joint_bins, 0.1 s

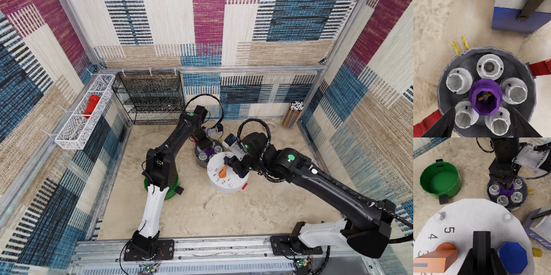R joints 47 75 79 -49 1 1, 253 -38 272, 47 51 -72, 72 -69 -2, 18. L joints -25 135 132 -69 16 47, 462 46 118, 14 -37 -92, -96 -28 -4, 65. Camera -113 60 882, 63 -1 -78, -3 -100 -1

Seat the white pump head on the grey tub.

128 128 128 128 128 128 11 128 127 127 128 128 128 182
